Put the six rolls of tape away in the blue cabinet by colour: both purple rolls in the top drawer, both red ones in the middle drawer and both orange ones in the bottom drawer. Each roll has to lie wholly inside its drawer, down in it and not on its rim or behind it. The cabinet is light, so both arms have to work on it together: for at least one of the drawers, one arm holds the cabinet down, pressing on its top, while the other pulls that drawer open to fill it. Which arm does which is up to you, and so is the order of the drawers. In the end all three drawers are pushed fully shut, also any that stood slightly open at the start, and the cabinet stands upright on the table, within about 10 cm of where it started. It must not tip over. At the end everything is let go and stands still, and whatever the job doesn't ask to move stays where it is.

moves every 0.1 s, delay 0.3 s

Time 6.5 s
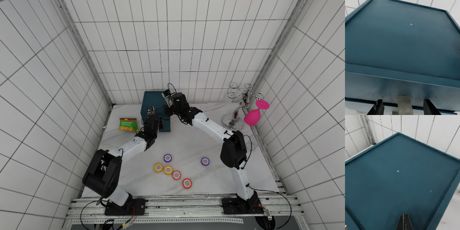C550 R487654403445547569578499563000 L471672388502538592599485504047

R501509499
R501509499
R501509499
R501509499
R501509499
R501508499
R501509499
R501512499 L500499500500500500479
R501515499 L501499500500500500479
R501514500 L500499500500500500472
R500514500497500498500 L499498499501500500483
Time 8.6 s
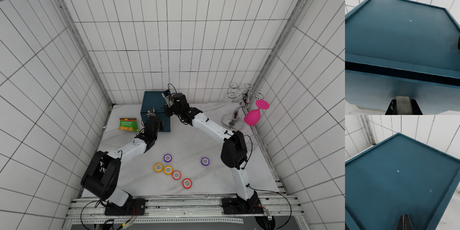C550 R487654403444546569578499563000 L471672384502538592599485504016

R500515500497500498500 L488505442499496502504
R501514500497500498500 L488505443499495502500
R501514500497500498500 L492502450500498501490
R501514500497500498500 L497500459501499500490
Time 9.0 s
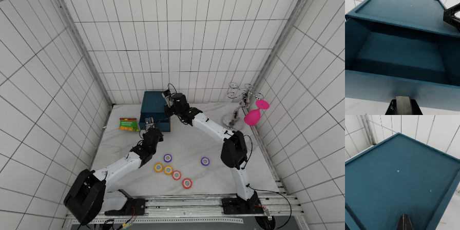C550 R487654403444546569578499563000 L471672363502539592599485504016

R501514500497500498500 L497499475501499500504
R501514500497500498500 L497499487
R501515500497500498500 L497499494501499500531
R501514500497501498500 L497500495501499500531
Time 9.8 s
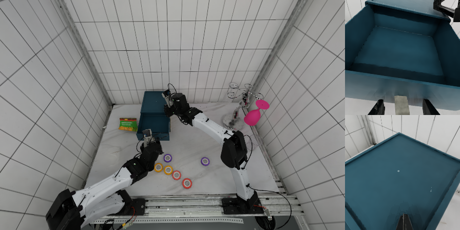C550 R487654403445547569577499563000 L471671349503537593599484503045

R494453509508501506500 L527537464479521509508
R493453511511501509500 L538545461475528510508
R493453512513501510500 L542550462473533513510
R492452513514501511500 L541551463473536516506
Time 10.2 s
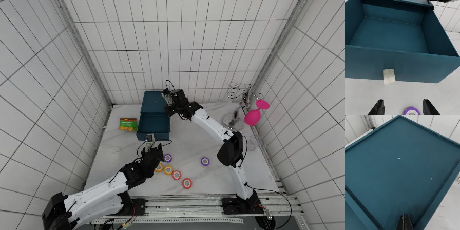C550 R489654400451562561577499564000 L477673338515545588599486490049

R492452515515501511500 L534551471475538519511
R491452516515501512500 L529551477476540521508
R490452516515501512500 L514549498479535521513
R490456516515501512500 L501547516481531521509
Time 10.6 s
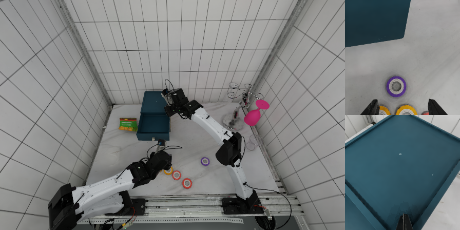C550 R490654399451564560577499564000 L488684330532565569593491465060

R491463514513501510500 L488539527485520517510
R493472513511500509500 L482532528488512513506
R494476510509500507500 L485530515491508508500
R495479509508500506500 L489531504493505505500
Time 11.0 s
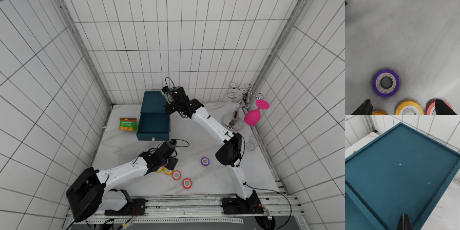C550 R489649400449559562577499564000 L492698334533584544581499442075

R497483507506500505500 L494524495495504503500
R498486505505500504500 L494517494497502502500
R499490503503500503500 L493512492497501502500
R500494501 L493511492496501502500
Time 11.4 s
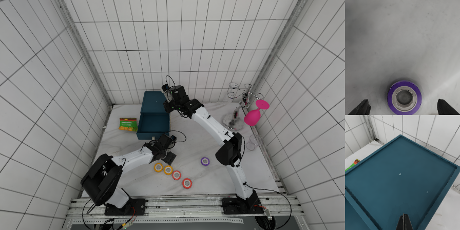C550 R487645402447553566577499564000 L489706342529589536577501436079

R501498499 L492511491496501503500
L492512491496501503500
R501500498 L493511492496500503500
R502501498 L495508494497500502500
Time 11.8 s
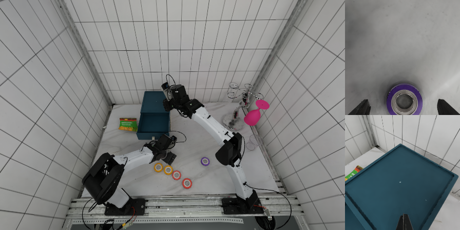C550 R487643403445550567577499564000 L489706343530588536576501436079

R502500498 L497504496
R501499498 L497503497
R501497498 L498502497
R501496498 L498501498
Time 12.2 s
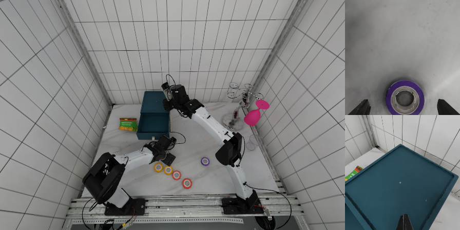C550 R487644403445550567577499564000 L487708341528590534576501435079

R502496499 L499501498
R501496499
R501496498
R501496498
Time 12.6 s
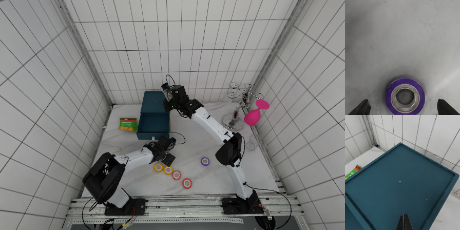C550 R487644403445550567577499564000 L487709341528590533576500435079

R501496499
R501496499
hold
hold
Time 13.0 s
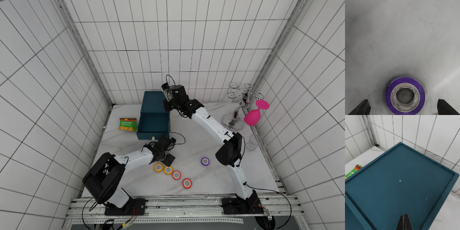C550 R487644403445550567577499564000 L487709340528590533576500435079

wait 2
R508496489501497500514 L504505503501500499500
R516491478502493501508 L507510505
R531494460501490500516 L506514504
R542490453502488500509 L504513503501499499500
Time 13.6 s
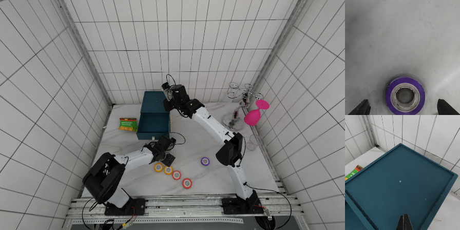C550 R487644402445551567577499564002 L487709340527590533576500435079

R549499450501489499518 L503506503
R548510450501489498512 L504501505
R545528451499489496517 L505498506502499498500
R542541452497489495511 L504498505
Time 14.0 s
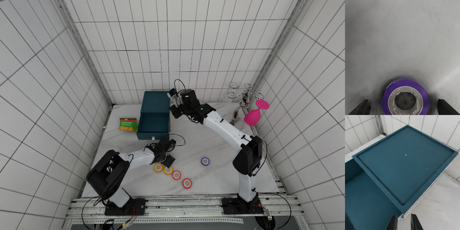C550 R502643386441555559571499570023 L486714340526591531576500435079

R540548456497490494516 L504498504
R539551457497491494510 L504498505
R537553459497491494514 L504500505502499498481
R535555460497492494509 L504501504502500499481
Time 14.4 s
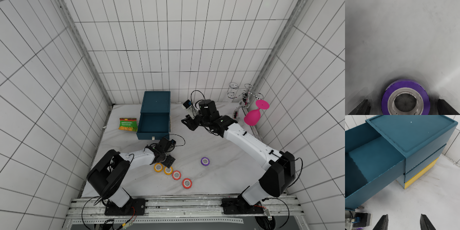C550 R518651370440559553566499575042 L487714340527591532576500435079

R534558462497492494513 L503501503501500499467
R533561463497492494509 L501502501501500500477
R531563465498493494512 L494487492497500503460
R530564466498494494508 L488473484493500506460
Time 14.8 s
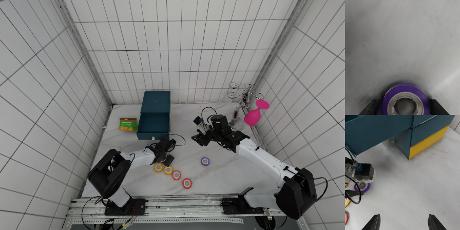C550 R532667356441566547561498579060 L487714341527590533577500436056

R525560472498495495509 L492447476493503506460
R522555478498497496506 L500424473495505504490
R513548485498497498500 L507414468497507502490
R507544488497497499500 L506416463496508503490
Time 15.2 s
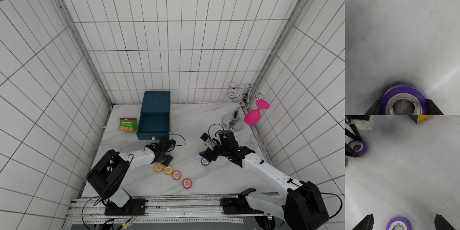C550 R544687343445572541558498581074 L486711339525592530577500436051

R501529494498497500500 L500420464495507504490
R499518497498498500500 L496420469495505504490
R498509499 L490420489497500502490
R498509498 L486421505498496501490
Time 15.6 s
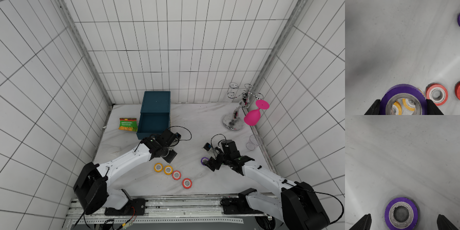C550 R550701337447576539558498582079 L493683334531591529571499429051

R499510496497498500500 L476441532499489500490
R499511495496498500500 L467460553498483501490
R500511494496499500500 L456485564497479502490
R500508495 L456495567497479502490
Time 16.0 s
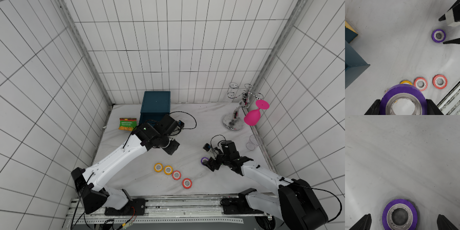C550 R550702338447575540557497582079 L495654335535588533571499429051

R501504497 L459506566498480500490
L464510568501481499490
L475521557503486498490
L486527550506490497490
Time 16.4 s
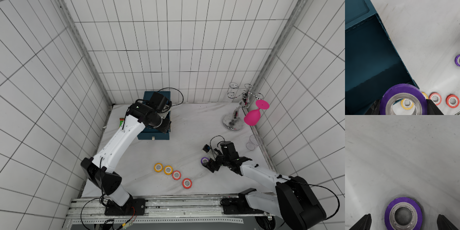C550 R549705337446576537556500583079 L483648358525588540586498450051

L494532534505495497490
L498535524504497498490
L499536514502498499490
L500535507500499500490
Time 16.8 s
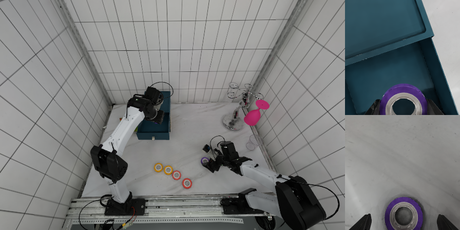C550 R549705337446576537556500583079 L474659375519588543593498464051

L499520505
L499506506
L500498507503499499490
L499497505
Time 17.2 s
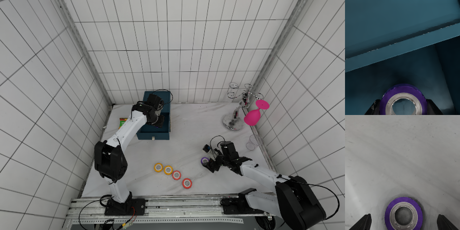C550 R549705337446576537556500583079 L474672376517590540594498465051

L498498503
L498499502
L498499502
hold
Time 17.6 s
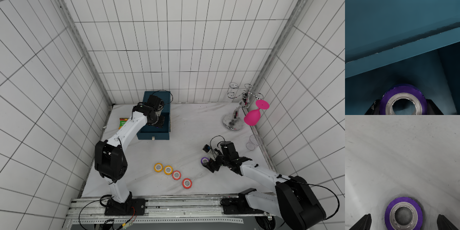C550 R549705337446576537556500583079 L474671377518589542594498465051

hold
hold
hold
R497505504502499500500 L500500500500500500515
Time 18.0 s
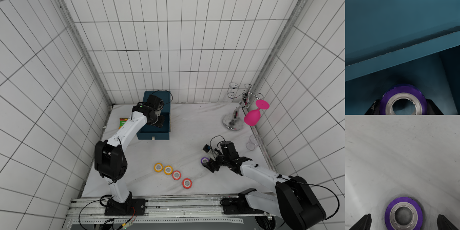C550 R549705337446576537556500583079 L474671377518589542594497466051

R494511507503499500500 L500500500500500500515
R495515505502499500500 L498487493498500501513
R497514502501500499500 L495474487496500501500
R498505502 L495453484501497500500
R498500503 L496441482506495498500
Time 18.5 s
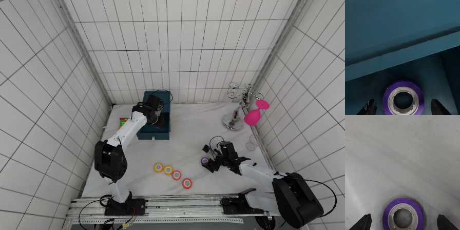C550 R549709337447577536556501583079 L474671377518589542594497466065

R498498504 L497438472516489495500
R499499503 L497430465528484493500
R499499502 L498437453537481491493
R499500502 L497447453543479491493
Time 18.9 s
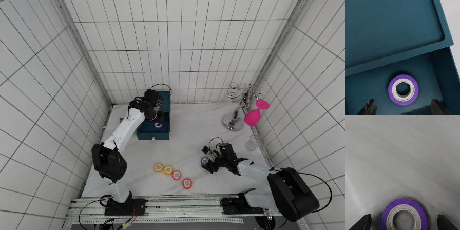C550 R549710337446576536556501583079 L473659376518587546595497469065

R499502502501500500480 L492478456541478491490
R500503502501501500480 L489500461540478492494
R500504500500501500467 L485527468532482494492
R500503500500501500478 L484539473527485496495
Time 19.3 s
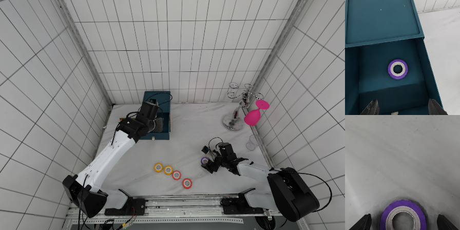C550 R549710338446576537556499583070 L475646356515563576598499482056

R503491492495500498460 L485536483519489498495
R506480483490500496460 L487530488513492499500
R498453492492502497460 L493509495510494498500
R488431505497503498490 L496496499508496497500
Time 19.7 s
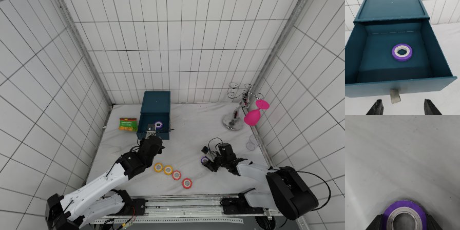C550 R549711338447576537556499583051 L471665343505546589600505491048

R475422515500503499490 L498489501507497496500
R469426518500503499490 L498491500505498497500
R464433517499502499490 L497494499504498498500
R462438519498501498490 L497497499
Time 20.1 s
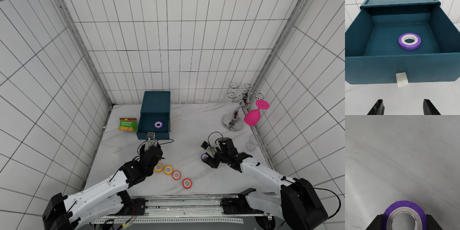C550 R544691340447576538556498583051 L470669342503541591600505495047

R459441521499500498490 L498498499
R456440523501499499490
R452443524502497500490
R448446525502496501490
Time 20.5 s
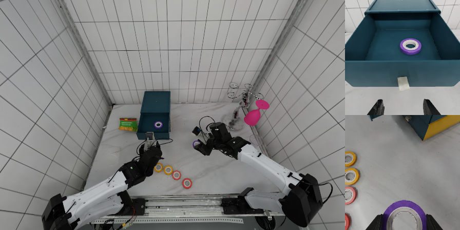C550 R530670347445574539554496584051 L469668342502538592600503497047

R441453529504493502490
R436459531506491502490
R431474531507487503490
R427485531507483504490
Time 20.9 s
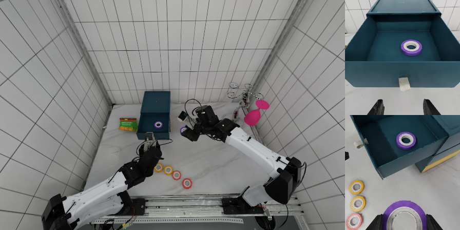C550 R508648358440569539548493587051 L469667342501537593600503497047

R427503531508481505490
R427515531508480506490
R438527525507483506490
R446530522507487506490
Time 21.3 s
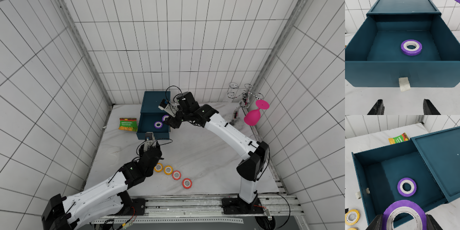C550 R487642369432564537539488591051 L469667342501537593600503497047

R461529513506491505490
R468522510506493506490
R476519506505495505490
R481524504502496503490
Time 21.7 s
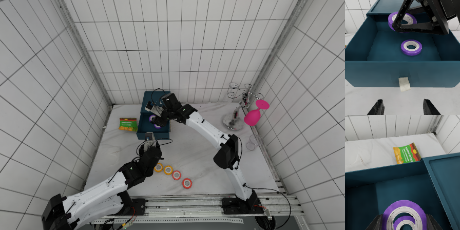C550 R467658379427562529526487596051 L469667342501537593600503497047

R487521502501497501490
R491515501
R494507500
R495500500502498502490
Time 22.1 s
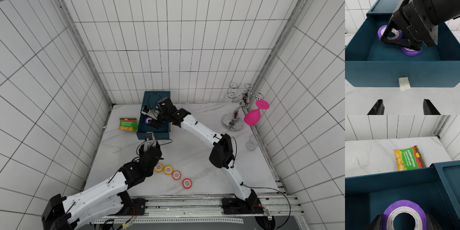C550 R462664380424559528524485596051 L469668342501537593600503497047

R495501499501498502490
R496502499
R497500499
hold
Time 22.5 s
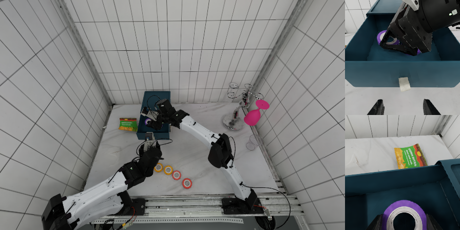C550 R461666380424559528524485596051 L469668342501537593600503497047

hold
hold
hold
R500498500
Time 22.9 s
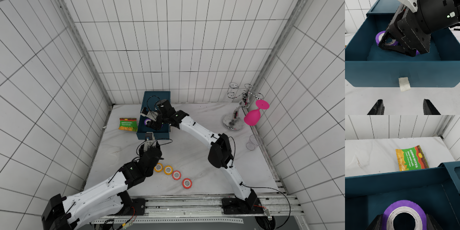C550 R461666380423558527523485596051 L469668342501537593600503497047

R500497500
R500497500
R500497500501500500514
R500497500501500500514
R500497500501500500513
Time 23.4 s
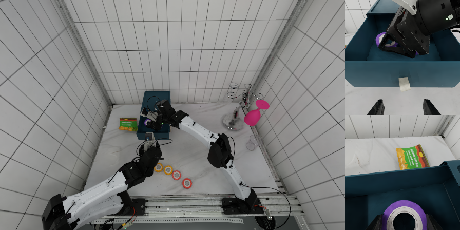C550 R461667380423558527522485596051 L469668342501537593600503497047

R501497501
R501498501
R501498501
R510488495498500498500
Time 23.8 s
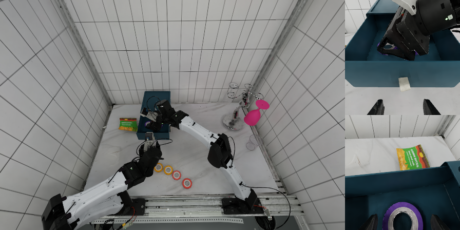C550 R460666380423558527522485596064 L469668342502537593600503497047

R519478490496499496500
R532457481496497496500
R542438473496494497500
R556431460497488498500
R566427454500484499500
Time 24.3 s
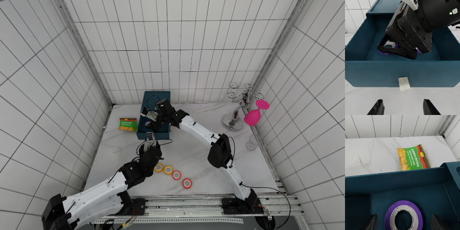C550 R461664379424560525521486597064 L469668342502537593600503497047

R573451447500481498500
R573480443499479495500
R565517440495483492507
R556536441493487492507
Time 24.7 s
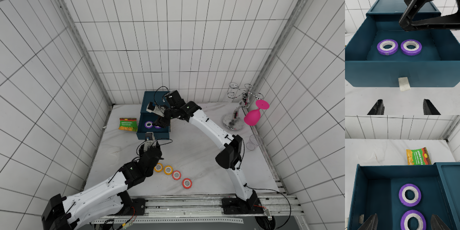C550 R478643369422560517509484598064 L469668342502537593600503497047

R546546441495492494505 L506498514501503499500
R538542445499494497500 L512497529503506497500
R530539447501499500500 L511500546503506498500
R525540450502503501500 L509500555504505498500
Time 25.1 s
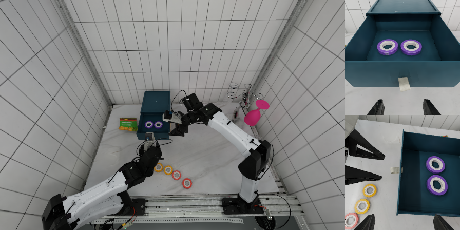C550 R496650353427568503496490599071 L470668342502538593600503496047

R520545450501506501500 L509496559504504499500
R517549453500510500500 L510487561505504498500
R515551457500513500506 L510478564507504496500
R514553458499515501506 L509476565508503496500
